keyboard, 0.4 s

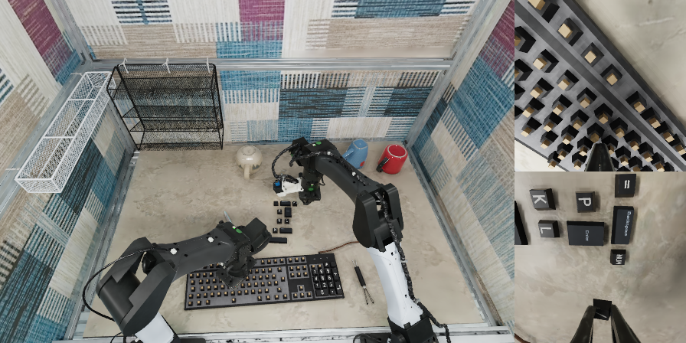R 151 843 553, -1 100 1, 4 -1 100, 15. L -72 870 298, -2 100 -3, 66 3 75, 0. Camera 899, -1 78 63, 100 2 0

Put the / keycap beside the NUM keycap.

R> a2 f14 s1 x15 L> f1
